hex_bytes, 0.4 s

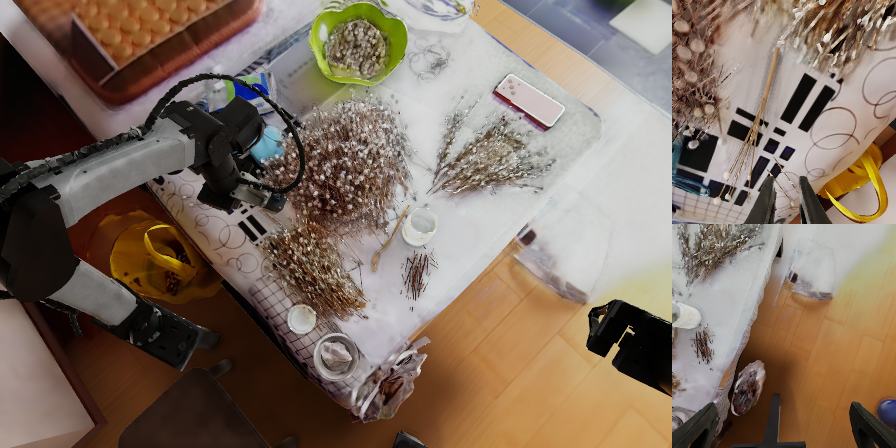R 357 475 34, 22 88 42, 89 -1 -46, 93. L -198 707 308, -1 100 0, -35 -1 -94, 19. Camera 786, 0 94 34, 100 0 0

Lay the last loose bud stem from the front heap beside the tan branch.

800800800800800800000A9D8A17F9813808A56CD0
